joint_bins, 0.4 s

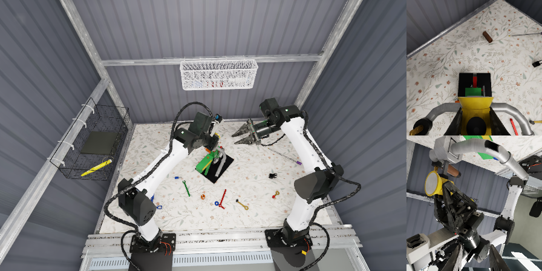R joints 14 107 119 -86 -66 92, 315 -68 342, -11 91 -39, -94 -22 -25, 32. L joints -37 98 100 -47 4 4, 371 15 278, 53 -47 -70, -67 -75 -1, 28. Camera -118 74 898, 64 -1 -77, -3 -100 -1

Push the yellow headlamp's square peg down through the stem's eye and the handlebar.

128 128 128 128 128 128 87 127 127 119 136 127 127 0
